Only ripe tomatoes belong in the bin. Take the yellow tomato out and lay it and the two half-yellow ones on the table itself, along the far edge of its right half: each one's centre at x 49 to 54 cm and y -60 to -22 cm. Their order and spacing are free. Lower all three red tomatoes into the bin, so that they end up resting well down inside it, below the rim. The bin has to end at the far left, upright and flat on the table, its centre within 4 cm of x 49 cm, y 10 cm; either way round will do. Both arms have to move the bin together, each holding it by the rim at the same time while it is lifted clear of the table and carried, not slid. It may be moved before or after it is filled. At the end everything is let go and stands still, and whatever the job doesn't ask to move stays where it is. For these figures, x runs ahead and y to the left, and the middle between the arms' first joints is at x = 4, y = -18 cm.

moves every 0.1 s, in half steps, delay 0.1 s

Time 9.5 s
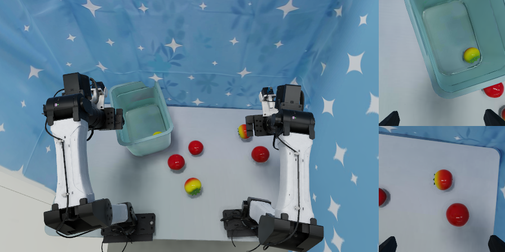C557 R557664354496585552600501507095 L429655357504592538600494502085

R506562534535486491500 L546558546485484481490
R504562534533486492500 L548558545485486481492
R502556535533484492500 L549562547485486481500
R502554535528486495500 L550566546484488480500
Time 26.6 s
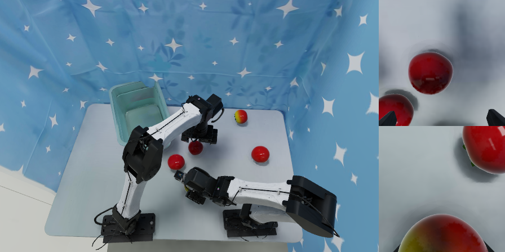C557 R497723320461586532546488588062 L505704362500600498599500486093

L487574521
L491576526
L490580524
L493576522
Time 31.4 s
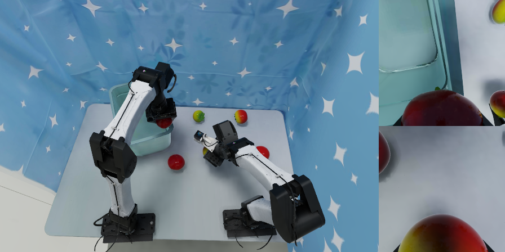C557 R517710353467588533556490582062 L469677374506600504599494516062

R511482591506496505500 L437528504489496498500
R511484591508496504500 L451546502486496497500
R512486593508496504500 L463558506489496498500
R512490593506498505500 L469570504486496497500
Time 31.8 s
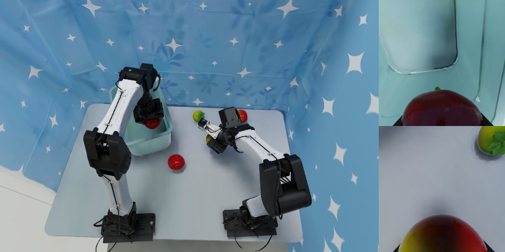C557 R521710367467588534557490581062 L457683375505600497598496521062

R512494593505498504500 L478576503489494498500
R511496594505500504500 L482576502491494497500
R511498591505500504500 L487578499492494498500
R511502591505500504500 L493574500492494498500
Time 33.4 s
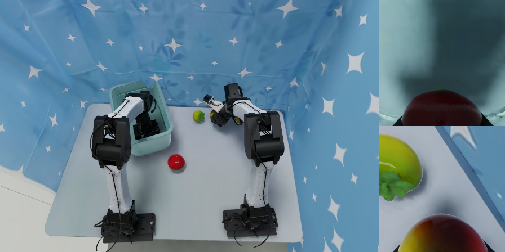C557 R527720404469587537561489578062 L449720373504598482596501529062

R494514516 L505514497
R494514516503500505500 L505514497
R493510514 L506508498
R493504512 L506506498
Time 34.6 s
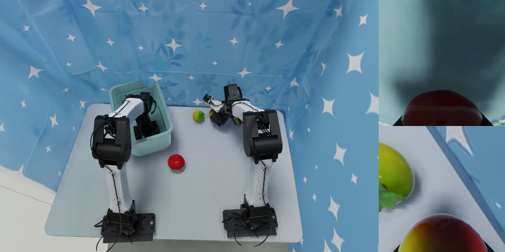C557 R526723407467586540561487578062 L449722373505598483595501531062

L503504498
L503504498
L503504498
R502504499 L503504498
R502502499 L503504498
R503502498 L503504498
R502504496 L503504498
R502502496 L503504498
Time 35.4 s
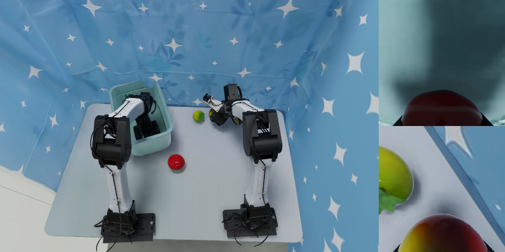C557 R526723407466585540561488578062 L449722373505598483595501531062

R502504496 L503504498
R502502496 L503504498
R502502496 L503504498
R502504496 L503504498
R502502496 L503504498
R502502496 L503504498
R502502496 L503504498
R502502496 L503504498
R502504496499500498525 L503504498499500498526
R502502496499500498525 L503504498499500498526
R502502499499500498515 L501500497500502500516
L499488498
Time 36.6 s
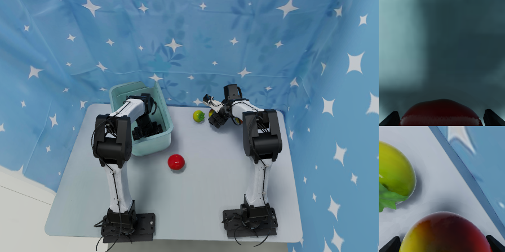C557 R526723406467586538561489578086 L450724373506598481595500532087

R501498504 L498486501
R500496507 L498486501
R507462500507500500500 L496448508507502500500
R514426493512498499500 L496410515510502500500
R530394470510502500500 L497364517514502500500
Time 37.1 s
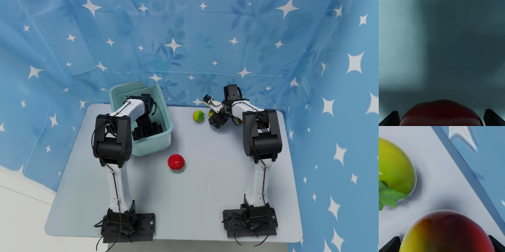C557 R527723405467587537561490578086 L450723373506598481595500532087

R541362453513504501500 L495330518518504502500
R537376448511506502500 L497338499518506502500
R530412448506506501500 L497362481513508505500
R520450448499508503500 L498386468509510506500
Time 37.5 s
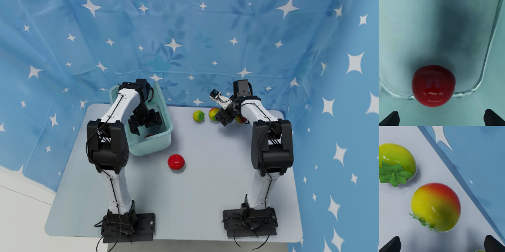C557 R533708401469585543565486575086 L450704378507599491595496531087

R512474458497506502500 L495418475507508507500
R515472458499508503507 L504416473514512507500
R519462463502512503507 L510408472520514508500
R525456459504516502500 L515394468527518508500
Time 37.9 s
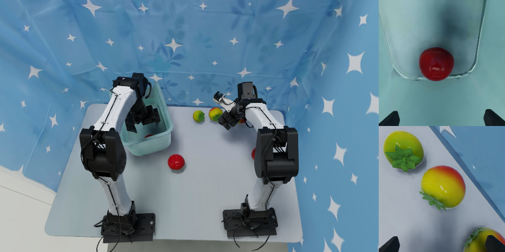C557 R536705393470586542567488573091 L450691373506600495596496529087

R519458470504512502500 L509412474524514508500
R522464465504516502500 L512422468527516508505
R526470456502518503500 L517432457528518510505
R528472452502520503500 L520442455528520510500
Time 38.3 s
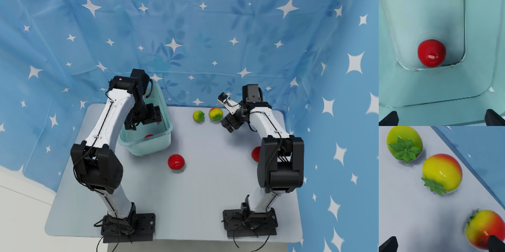C557 R540702387472586543572489568092 L454679368505600506598494521090

R534466448505522504500 L526452446533522509500
R539466444505526504500 L528464445536520510500
R544470434503530505500 L533484441538522510500
R546472432502532506500 L536490446542522508500
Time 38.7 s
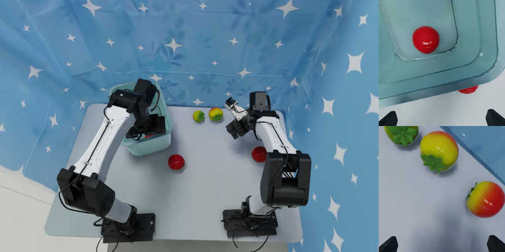C557 R546700378476586546580490559092 L459674355503598517600496508091

R545476431502532506500 L535504455544518504500
R544480429500532507500 L536512464544516501500
R543482428499532506500 L536520471545514499500
R543484428499532506500 L538524477545514496500
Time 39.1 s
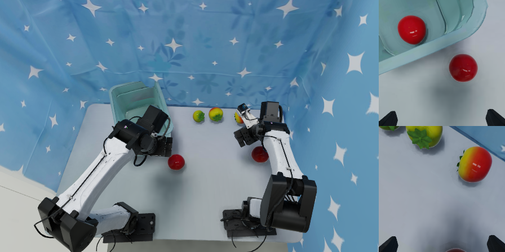C557 R553698367482585549589493545092 L465678341504595530600498492091

R543488428501532504500 L538528481543512492500
R544492426499532506500 L540530485544512490500
R541496429499530506500 L540532492539510490500
R539500433498530508500 L541536496537508490500
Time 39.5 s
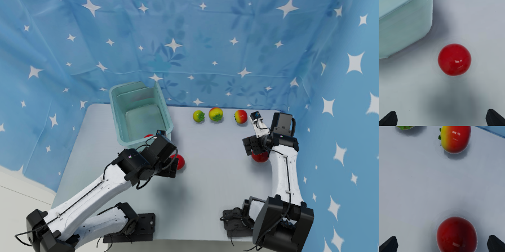C557 R560697357489585551595495530092 L469687332508591541598500480091

R527510443496522508500 L536530507530504491500
R517516457495516511500 L532526512529502493500
R509518467495512511500 L531516517528500491500
R510514469500512510500 L531512517528502488500
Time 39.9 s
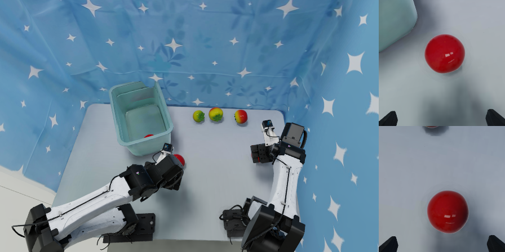C557 R568699347495588548599499513092 L474699327512587548596503472091

R502504482502506506500 L525498519523498487500
R501504487505504504500 L525496522523498487500
R499502496507502503500 L524494525522498485500
R499502496508502502500 L521496520519500489500
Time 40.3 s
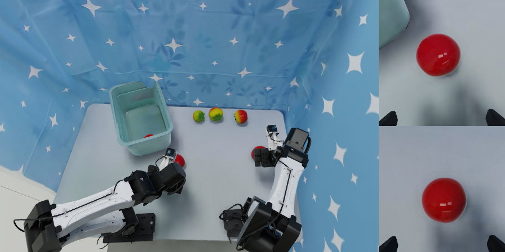C557 R570702343495589545600502506092 L476703327514584552595503470091

R502500503510502500500 L519494521518500490500
R501498509512500499500 L521490524518500490500
R502498513512500499500 L518492526516500492500
R500500517512498499500 L515496526514500493500
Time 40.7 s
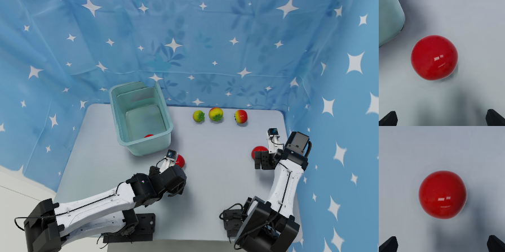C557 R571705341496589545600503503092 L477706327516582555595501469091

R499500520512498499500 L515492529514500493500
R499500523511498498500 L514490531514500493500
R497498521511498498500 L513486530512500492500
R498494518511498498500 L511486524510500493500
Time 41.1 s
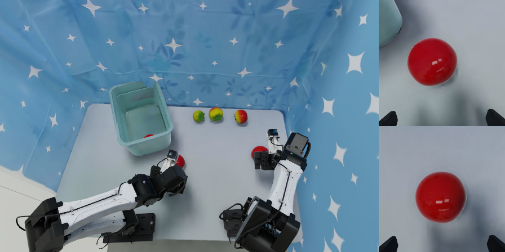C557 R571707342496589546600503503092 L478708329518581556595501469091

R497492514509498499500 L512484518510502493500
R496490512509498499500 L512486514508502494500
R496490512507498500500 L511488512507502496500
R495490511507498500500 L511486512507500496500
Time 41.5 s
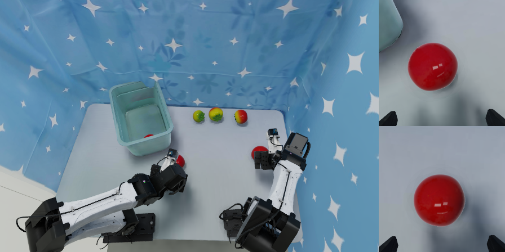C557 R572707343497588547600502502092 L478707330518580557595501469091

R495490511507498500500 L510488510507500496500
R496492508 L506490508505500497500
R496494505 L504492507
R498496501 L501494504
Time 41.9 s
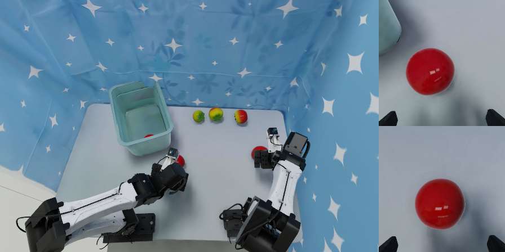C557 R571706344497587549600502503092 L479706331520578559595499468091

L499496503
hold
L498496501
hold
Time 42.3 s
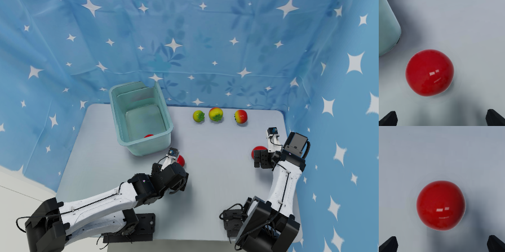C557 R571706344497586550600502503092 L480706331520578559595499468091

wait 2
R498520508 L497514517
R495538518497500502500 L494532531499500503500
R495556528 L496550544
R500560536 L505564543497506502500
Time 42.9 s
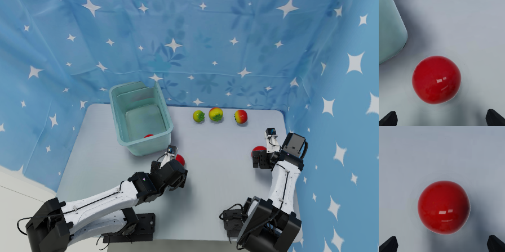C557 R570710345495587549600504505092 L478708335517577561596501472091

R507552539502504496500 L516556542498508497500
R514546541504506492500 L524548542500510493500
R515538540504506492500 L529536539502510492500
R516534538504506492500 L528532534502510492500
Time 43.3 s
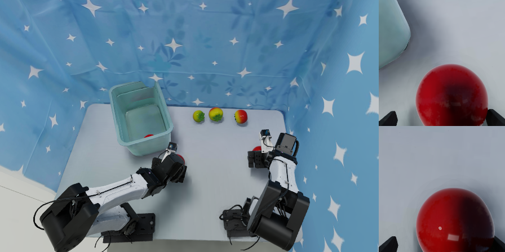C557 R568718349492588547600506506092 L476717342513579559596504473091

R517522532506506491500 L525522526503510491500
R516514528506504491500 L523514523503508491500
R515506519504504492495 L519508514503508491495
R513504513503504493495 L516508502500508493495
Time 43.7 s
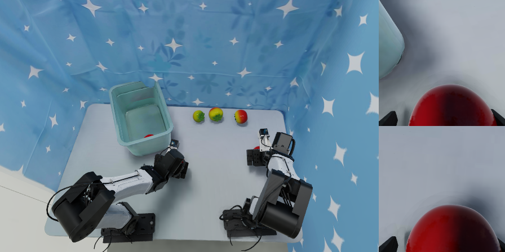C557 R569723353494587549600504505092 L478720348516578561596503472091

R509504506501504494490 L512508497497506495490
R507506503499504496490 L509512492495506496490
R507508500498504497490 L506512491496506498490
R507506500498504497490 L506512491496504498490
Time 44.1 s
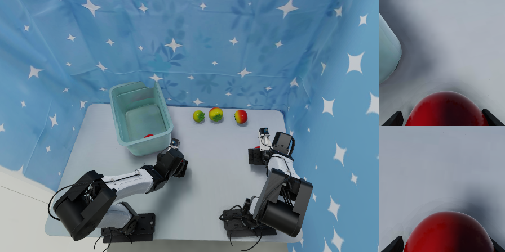C557 R569723355495586551600503505079 L480720349518576562596501470078

R506506498496502498490 L502512492494504499490
R503504498497502499490 L500510493496502501490
R502504499497500499490 L500508493496502501490
R502504499497500499490 L500508493496502501490
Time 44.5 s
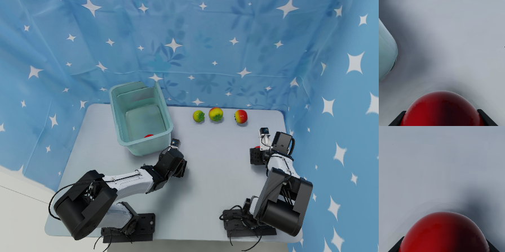C557 R570723355496586551600503504069 L480720348520577561595500469068

R502504499497500499490 L500508493496502501490
R501504497497500499495 L498508494498500501490
R501504497497500499495 L498508494498500501495
R501504497497500499495 L498508494497500502495
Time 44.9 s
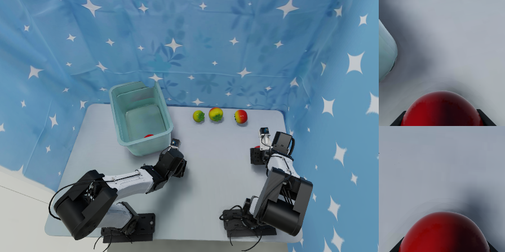C557 R570723355496586551600502504068 L480720348520576561595500469066

R501504497497500499505 L497478488498500501495
R501504497 L497448481502498499505
R501504497 L495432479
R499504496 L497410485505494497500
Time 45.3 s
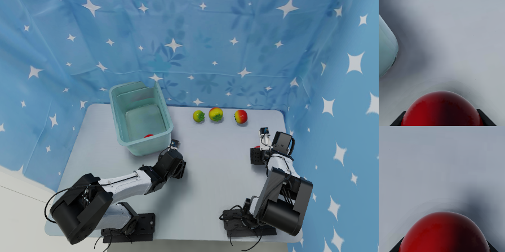C557 R570723355496586551600502504068 L480719347520577560595500469067

R499504496 L496400493506490498500
R499504496 L490392492506486501500
R499504496 L487414495504486502500
R499504496 L478416500502482506500
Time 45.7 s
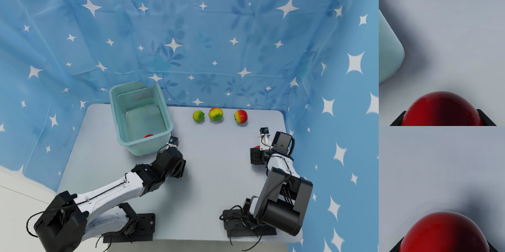C557 R570723355496586551600502504068 L481705344522576561595497469067

R499502496 L467414505498480508500
R499504496 L466396511500478510500
R499502496 L472410512502480506500
R501502497 L465414516503480505500
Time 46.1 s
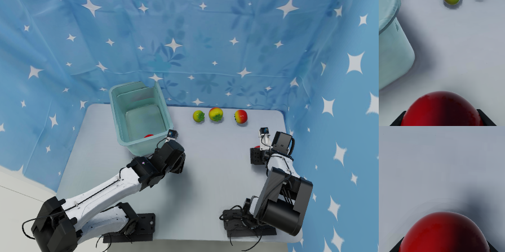C557 R570723355496586551600502504068 L479696343518579559596499473067

R499502496 L454420521502478506500
R501502497 L454404531503476505500
R501502497 L466416528507482503500
R501502497 L463428535507482503500
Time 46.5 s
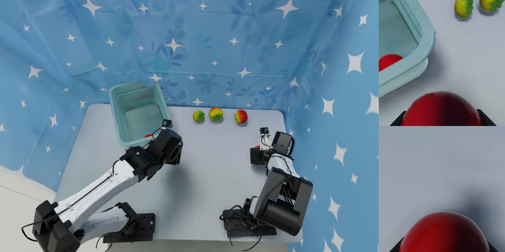C557 R570723355496586551600502504068 L476685347512580559598500480067

R499504496 L454436543503482505500
R501502497 L456434552505482504500
R501502497 L458440562507484500500
R501502497 L458454567507486500500
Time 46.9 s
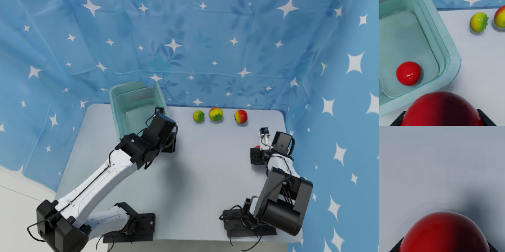C557 R570723355496586551600502504068 L470676355505580560600501491067

R499502496 L456464574506486501500
R501502497 L459476579507488500500
R499502496 L463484581511488498500
R499502496 L464488582513488498500
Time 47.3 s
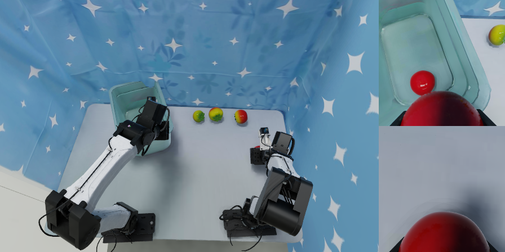C557 R570723355496586551600502504068 L462677365498582557600503500067

R499502496 L468494585517490496500
R499504496 L470496588519490497500
R501502497 L470498588519488497500
R501502497 L471508585518488498500
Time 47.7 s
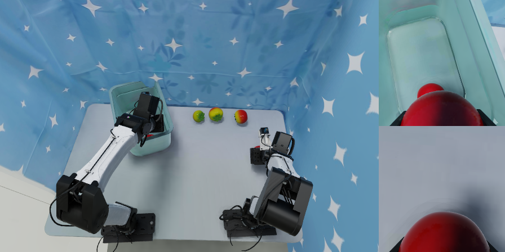C557 R570723355496586551600502504068 L456683374494583556600503506067

R499502496 L470516583516488499500
R499502496 L467516583518488498500
R499502496 L467518583519486499500
R499502496 L467520583517486500500
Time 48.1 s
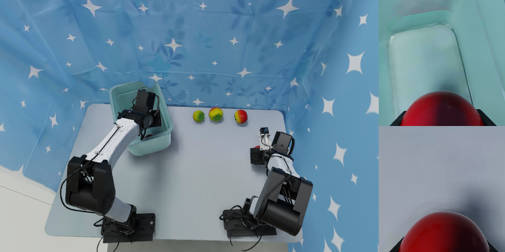C557 R570723355496586551600502504068 L451692385491583556599502514067

R499502496 L466522581517486500500
R499502496 L464522582517486500500
R499502496 L464518585519486499500
R499502496 L466512588520486501500
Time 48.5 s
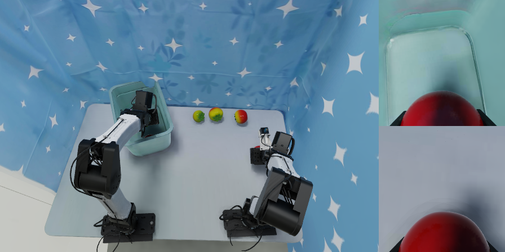C557 R570723355496586551600502504068 L445703393487583554598502520067

R499502496 L467512590522486500500
R501502497 L470510588522486500500
R501502497 L470508581520488501500
R499502496 L477492566520490501500
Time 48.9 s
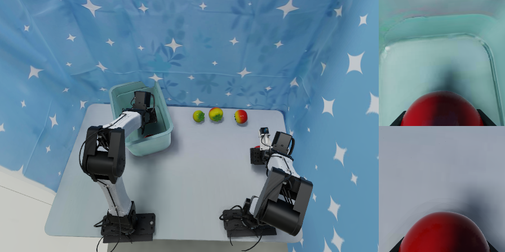C557 R570723355496586551600502504068 L441713401485583553597502524067

L480486560520490501500
R501502497 L484484555520492501500
L484488555518492502500
L485490549516492502500
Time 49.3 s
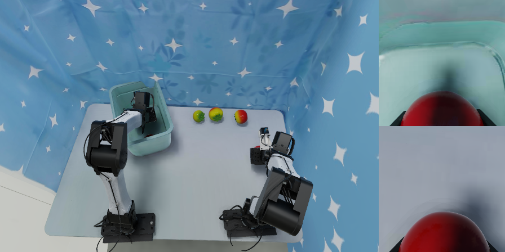C557 R570723355496586551600502504068 L439719406483582554596502527067

L486480543516492502500
L485484535513492501500
L486490529511492502500
L486496529509492503500
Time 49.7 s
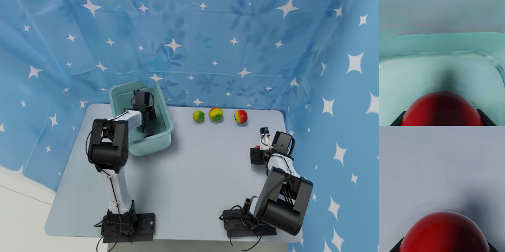C557 R570723355496586551600502504068 L438720409483581557596501528067

L486500526508492502500
L485502525508492502500
L486504522507492503500
L487504516504494502500
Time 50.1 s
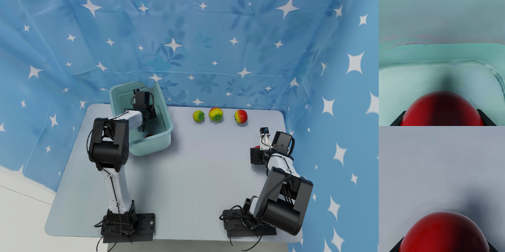C557 R570723355496586551600502504068 L438720412483578560596499528067

L486504512501494502500
L488504508501494502500
L487504506501494502500
L487504506501494502500
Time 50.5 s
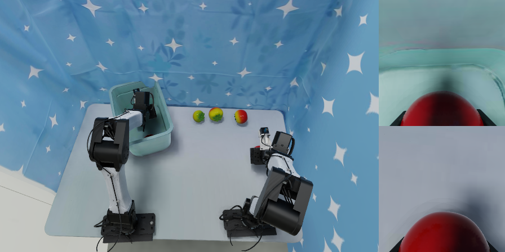C557 R570723355496586551600502504068 L438720413483577561596499528067

L487504506499494503500
L489504505498494501500
L491504501
L492504496
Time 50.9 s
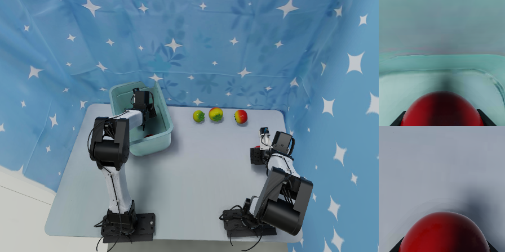C557 R570723355496586551600502504068 L438720414482577562596499529067

L494504495
L494504495
L494504495
L496504493
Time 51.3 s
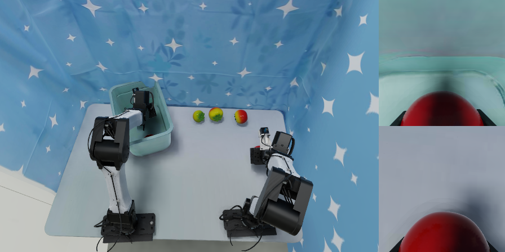C557 R570723355496586551600502504068 L437720415482577561595498530067

L496504493
L497504495
L497504495
L497504495
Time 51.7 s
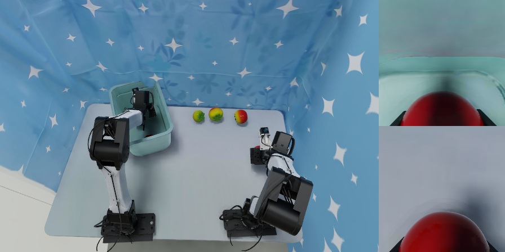C557 R570723355496586551600502504068 L437720414481577561595499531067

L499504496
L499504496
L499504496
L499504496
L501504497
L501504497
L501502497
L501502497
L501502497498500501521
L501502497498500501521
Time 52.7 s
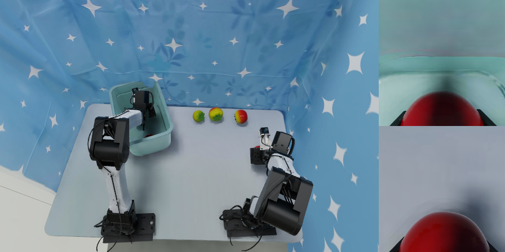C557 R570723355496586551600502504068 L437720414481577560595499531070

L501498502503500501513
L508480516512502499500
L511470524515504497500
L511470524515502497500
